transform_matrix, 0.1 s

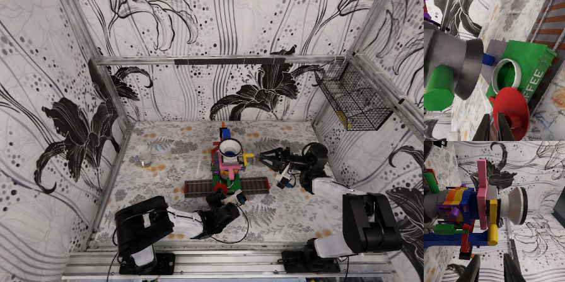R 314 -136 260, 20 98 1, -1 -1 100, 28. L 258 23 94, 91 -15 -38, -40 -41 -82, 10. Camera -129 58 897, 64 0 -77, -1 -100 -1
right matrix: -0.979 -0.008 0.205 0.314 0.205 -0.006 0.979 -0.136 -0.007 1.000 0.007 0.260; gripper: 0.028
left matrix: 0.033 -0.403 0.915 0.258 -0.899 -0.412 -0.149 0.023 0.436 -0.818 -0.376 0.094; gripper: 0.010

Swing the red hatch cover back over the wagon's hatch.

right matrix: -0.979 -0.009 0.205 0.314 0.205 -0.006 0.979 -0.136 -0.008 1.000 0.008 0.261; gripper: 0.029
left matrix: 0.085 -0.373 0.924 0.256 -0.946 -0.322 -0.043 0.017 0.314 -0.870 -0.380 0.083
